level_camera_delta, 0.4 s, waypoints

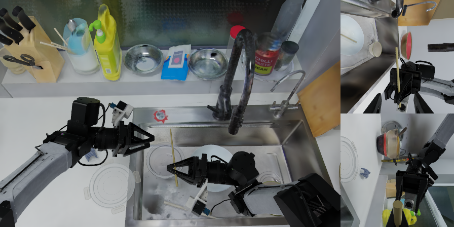R 3 684 266, -99 -3 9, 3 -100 -3, 4. L -64 658 335, 94 34 9, 34 -94 -4, 44. Camera 858, 0 84 54, 100 0 0

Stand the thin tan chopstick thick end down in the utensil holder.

R498495500504499502496 L504496493498502497499
